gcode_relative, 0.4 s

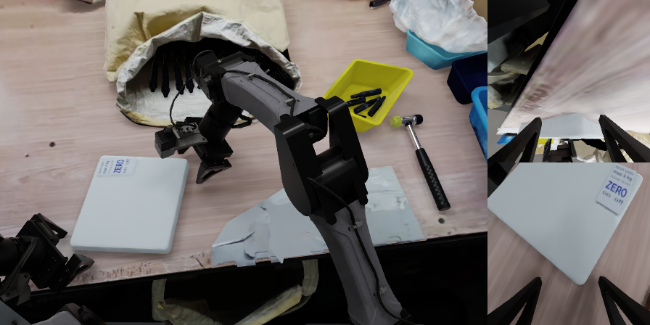R 347 100 25, -33 48 -81, 86 52 -4, 83. L 164 311 17, 30 -30 -91, 67 75 -2, 83. Camera -8 0 698, 47 -2 -88, 0 -100 2

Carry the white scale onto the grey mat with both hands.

T1 G91 G1 X-5.4 Y5.5 Z-0.3 A0.3 B-0.3 C0.0 S82.4
T2 G91 G1 X6.1 Y-5.7 Z-0.1 A0.0 B0.0 C0.0 S81.5
